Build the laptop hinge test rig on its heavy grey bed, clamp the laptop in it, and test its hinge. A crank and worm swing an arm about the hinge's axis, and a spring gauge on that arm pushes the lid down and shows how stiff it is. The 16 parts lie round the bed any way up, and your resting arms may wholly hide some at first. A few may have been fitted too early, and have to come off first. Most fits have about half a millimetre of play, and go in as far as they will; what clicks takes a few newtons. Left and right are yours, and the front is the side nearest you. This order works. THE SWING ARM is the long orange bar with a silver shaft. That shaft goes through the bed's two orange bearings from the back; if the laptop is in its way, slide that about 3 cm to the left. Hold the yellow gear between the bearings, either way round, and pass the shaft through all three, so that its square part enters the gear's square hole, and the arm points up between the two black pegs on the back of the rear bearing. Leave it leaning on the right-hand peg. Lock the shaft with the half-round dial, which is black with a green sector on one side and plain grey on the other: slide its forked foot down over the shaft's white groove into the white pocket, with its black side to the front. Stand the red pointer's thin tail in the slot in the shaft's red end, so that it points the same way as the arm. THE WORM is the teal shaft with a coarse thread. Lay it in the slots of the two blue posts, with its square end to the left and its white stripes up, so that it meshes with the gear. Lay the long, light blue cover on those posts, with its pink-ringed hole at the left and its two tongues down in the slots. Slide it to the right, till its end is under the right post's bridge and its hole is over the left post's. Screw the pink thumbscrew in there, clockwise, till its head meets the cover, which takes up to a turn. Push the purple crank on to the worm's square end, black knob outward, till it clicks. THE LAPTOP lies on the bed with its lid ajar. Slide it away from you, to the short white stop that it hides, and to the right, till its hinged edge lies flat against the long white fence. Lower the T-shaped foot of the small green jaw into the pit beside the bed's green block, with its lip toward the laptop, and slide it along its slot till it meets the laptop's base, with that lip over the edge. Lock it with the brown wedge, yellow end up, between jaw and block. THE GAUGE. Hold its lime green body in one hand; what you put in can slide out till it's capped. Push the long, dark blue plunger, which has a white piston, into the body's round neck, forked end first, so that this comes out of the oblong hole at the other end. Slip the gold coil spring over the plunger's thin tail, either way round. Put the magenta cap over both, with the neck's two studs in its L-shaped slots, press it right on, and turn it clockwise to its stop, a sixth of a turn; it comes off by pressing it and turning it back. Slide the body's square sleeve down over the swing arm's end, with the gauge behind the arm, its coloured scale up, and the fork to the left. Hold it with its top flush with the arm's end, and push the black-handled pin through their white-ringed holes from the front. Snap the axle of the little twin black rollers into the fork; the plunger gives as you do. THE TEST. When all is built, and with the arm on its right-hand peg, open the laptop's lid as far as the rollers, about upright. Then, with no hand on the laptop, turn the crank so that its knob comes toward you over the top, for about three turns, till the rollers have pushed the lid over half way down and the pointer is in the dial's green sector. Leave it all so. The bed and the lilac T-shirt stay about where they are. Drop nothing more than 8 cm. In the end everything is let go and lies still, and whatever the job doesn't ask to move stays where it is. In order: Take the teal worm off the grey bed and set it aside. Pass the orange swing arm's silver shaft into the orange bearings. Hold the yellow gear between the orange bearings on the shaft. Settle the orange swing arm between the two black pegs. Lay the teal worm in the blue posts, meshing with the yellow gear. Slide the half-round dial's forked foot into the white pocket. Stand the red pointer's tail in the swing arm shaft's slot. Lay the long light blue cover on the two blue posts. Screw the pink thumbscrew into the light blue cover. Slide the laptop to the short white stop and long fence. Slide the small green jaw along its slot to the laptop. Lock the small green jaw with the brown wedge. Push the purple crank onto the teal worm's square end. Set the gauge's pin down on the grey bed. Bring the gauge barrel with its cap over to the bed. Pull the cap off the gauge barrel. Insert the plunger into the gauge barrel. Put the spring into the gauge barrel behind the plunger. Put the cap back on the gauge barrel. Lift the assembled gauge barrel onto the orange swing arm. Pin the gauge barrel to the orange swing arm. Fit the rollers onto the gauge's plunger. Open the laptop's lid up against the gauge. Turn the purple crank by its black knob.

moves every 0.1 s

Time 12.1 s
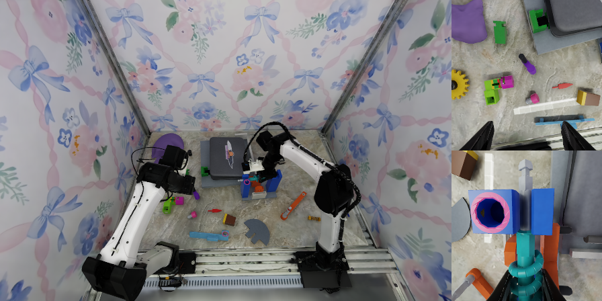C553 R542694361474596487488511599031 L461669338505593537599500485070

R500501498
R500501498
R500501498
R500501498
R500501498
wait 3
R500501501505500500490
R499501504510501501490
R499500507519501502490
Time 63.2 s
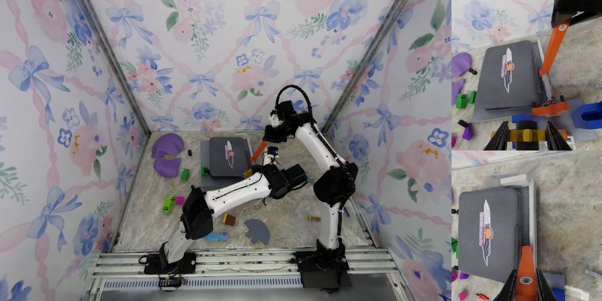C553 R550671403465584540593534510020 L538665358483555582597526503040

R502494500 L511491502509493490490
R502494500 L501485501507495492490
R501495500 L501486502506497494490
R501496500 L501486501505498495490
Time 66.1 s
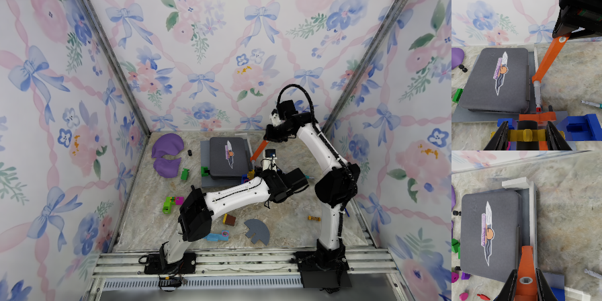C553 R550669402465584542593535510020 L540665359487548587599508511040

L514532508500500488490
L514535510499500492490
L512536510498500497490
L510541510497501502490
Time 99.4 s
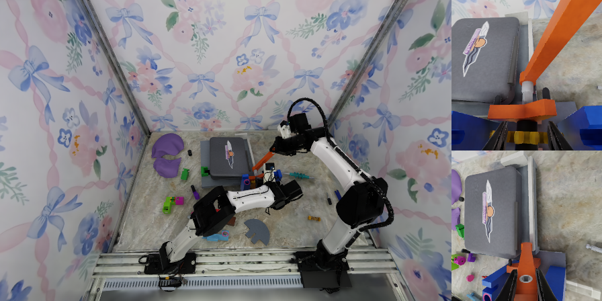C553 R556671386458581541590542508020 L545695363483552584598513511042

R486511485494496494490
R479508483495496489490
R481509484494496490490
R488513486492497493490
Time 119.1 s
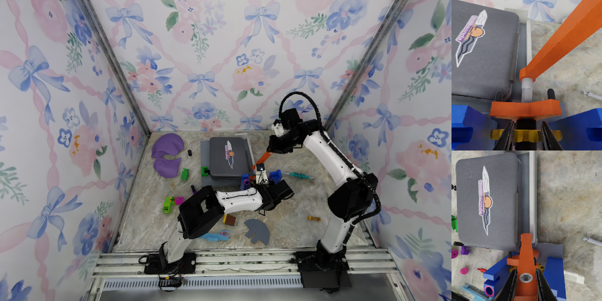C553 R552669384465588533594533511020 L542694362496553585599489511028

R501505508495499501490
R501504510497499501490
R502502512497500502490
R502501514
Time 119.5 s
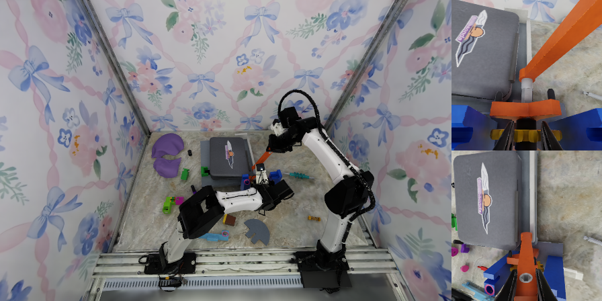C553 R552669385466589529594533511020 L542694362496553585599489511028

R501501513
R501501511
R501501511
R501500511
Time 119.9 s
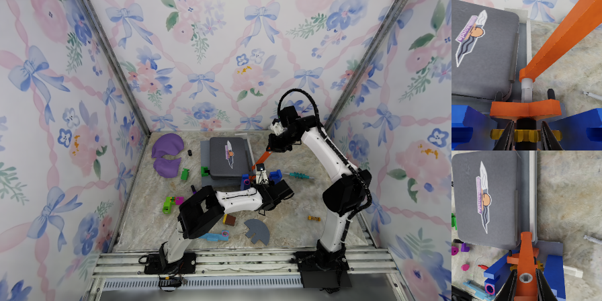C553 R552669385466590528594533510020 L542694362496553585599489511028

R501500511
R501501512
R500501510
R499500509
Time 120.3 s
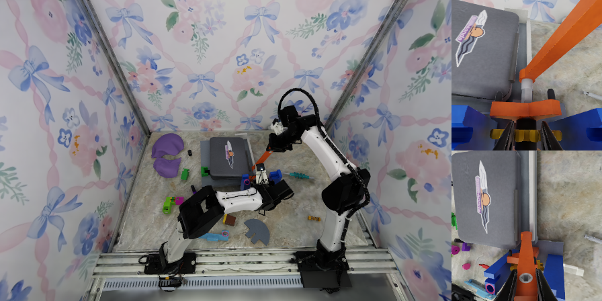C553 R552670386465590526594534509020 L542694362496553585599489511028

R499499507
R499499508503500500490
R499499507504500500490
R499499507504500500490
R499499507503500500490
R499499507503500500490
R500499507503500500490
R500499507503500500490
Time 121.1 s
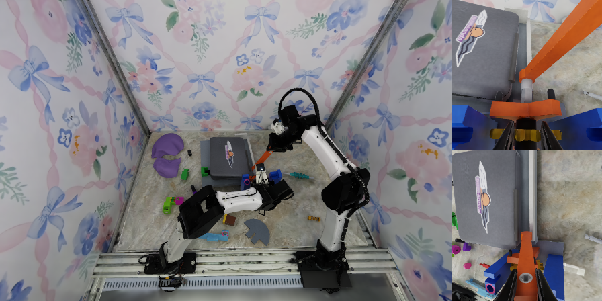C553 R552670386464590526593535509020 L542694362496553585599489511028

R499499506503500500490
R500499506503500500490
R500499506503501500490
R500499506
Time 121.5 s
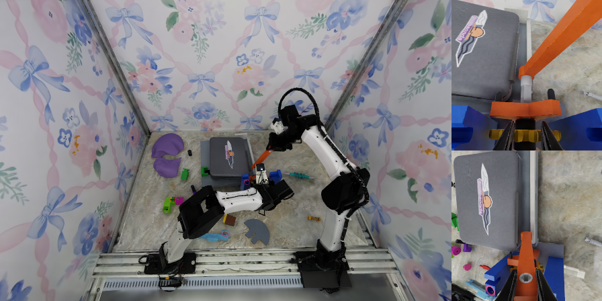C553 R552670387463589528593535511020 L542694362496553585599489511028

R501500502
R502500499
R502501499
R502501499
hold
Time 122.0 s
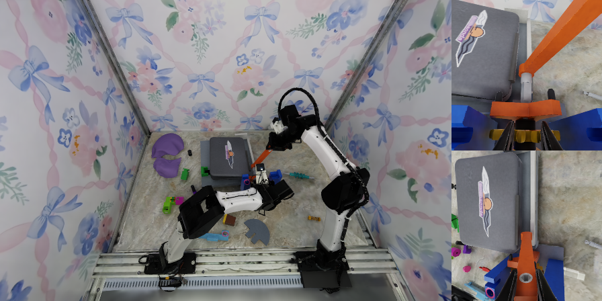C553 R552670388463589528593535511020 L542694362496553585599489511028

hold
R501500498
R500500499498500499490
R500499501497499498490
R499499502496498498490
R498498502495498498490
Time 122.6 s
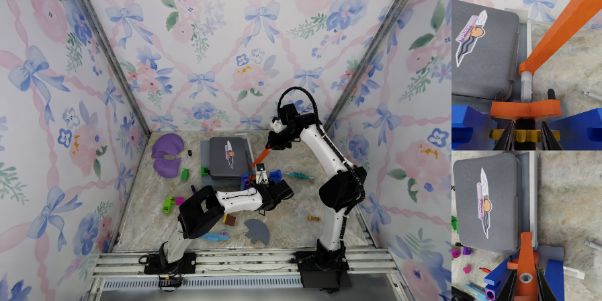C553 R552670389464589527593534510020 L542694362496553585599489511028

R500498498495498499490
R500497495496498499490
R500497494497498499490
R501496494498498499490
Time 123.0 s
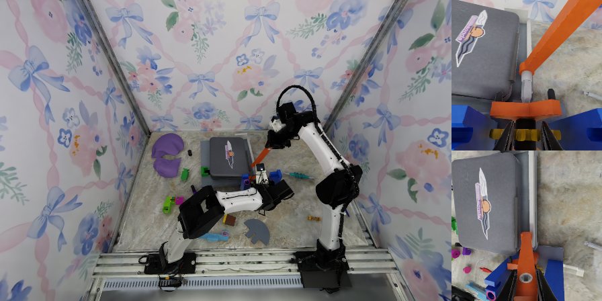C553 R551670390465590526594534509020 L542694362496553585599489511028

R501497494498498500490
R500498494
R500500494
R500500495
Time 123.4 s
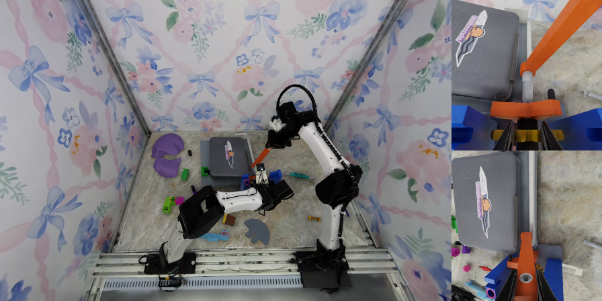C553 R552670390465590525594533510020 L542694362496553585599489511028

R500500496
R499500497
R499499498
hold
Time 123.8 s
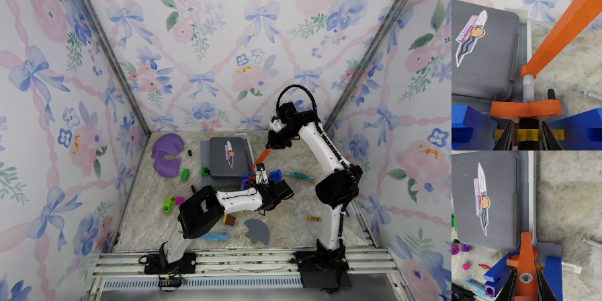C553 R552670389465591524594533510020 L542694362496553585599489511028

hold
hold
hold
hold
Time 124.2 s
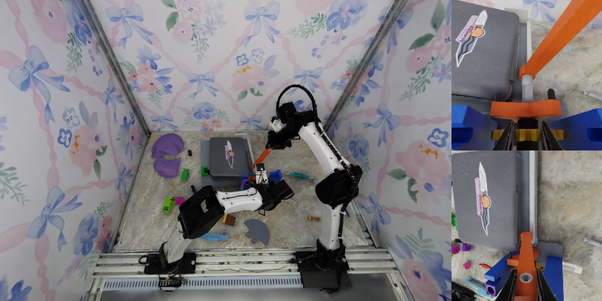C553 R552670389465591523594534511020 L542694362496553585599489511028

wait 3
R498498498
R497497496
R496497495
R497497495
R497496496
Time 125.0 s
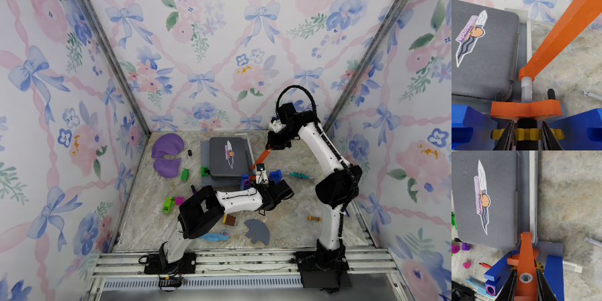C553 R551670388465591522594534510020 L542694362496553585599489511028

R497495497
R497494497
R497495497
R498494497
R499494498
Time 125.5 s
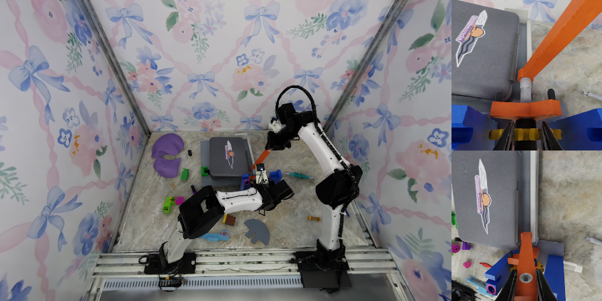C553 R551670388465591523594534511020 L542694362496553585599490511028

R499495499
R499497500
R499498500
R500498500
R500498500
R500498500
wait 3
R500499499
R500499498
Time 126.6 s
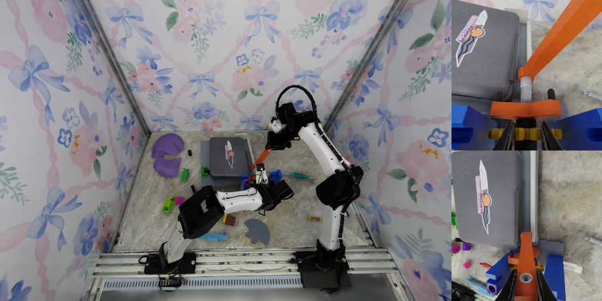C553 R551669387465591523594533510020 L542694362496553585599490511028

R500499497
R500500496
R500500495
R500500494
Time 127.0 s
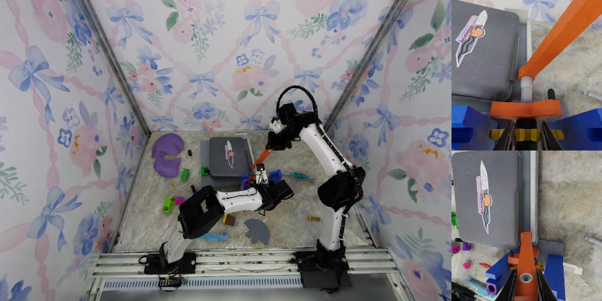C553 R551669387465590525594533511020 L542694362496553585599489511028

R500501493
R499501491
R499501490
R499501489
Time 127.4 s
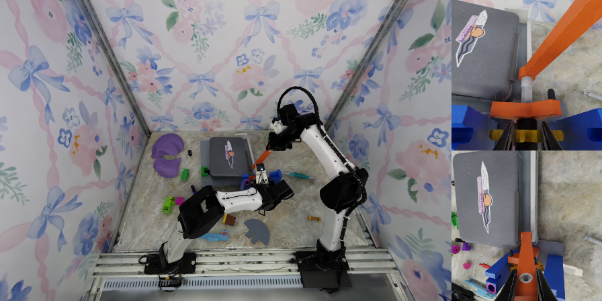C553 R552669386465590526594534511020 L542694362496553585599489511028

R499502488497499500490
R499502487496499500490
R499502486496499500490
R499503484496499499490
